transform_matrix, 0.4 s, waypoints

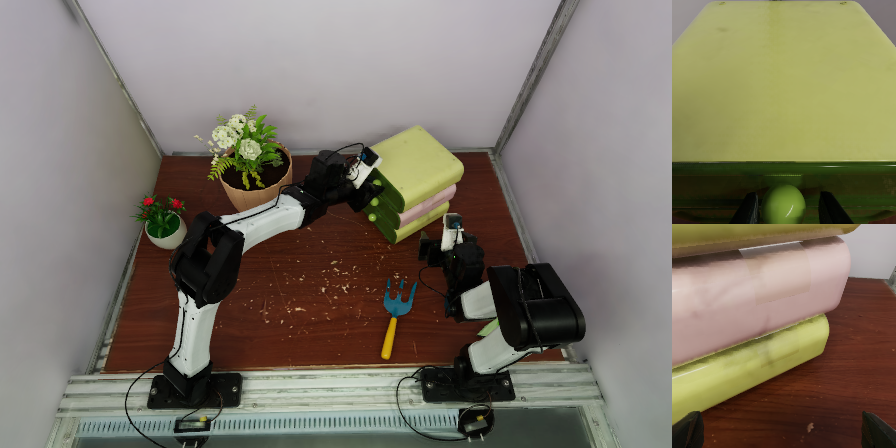R 356 -296 93, 94 0 -34, 1 -100 4, 89. L 445 -119 194, 48 -78 -40, -85 -52 0, 33. Camera -157 -12 920, 56 -1 -83, -2 -100 -1
right matrix: 0.335 0.011 0.942 0.356 0.040 -0.999 -0.003 -0.296 0.941 0.039 -0.335 0.093; gripper: 0.089
left matrix: 0.208 -0.853 0.479 0.445 -0.340 -0.522 -0.782 -0.119 0.917 0.000 -0.399 0.194; gripper: 0.033

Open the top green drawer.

left matrix: 0.220 -0.849 0.480 0.440 -0.342 -0.528 -0.777 -0.107 0.914 0.007 -0.406 0.192; gripper: 0.017
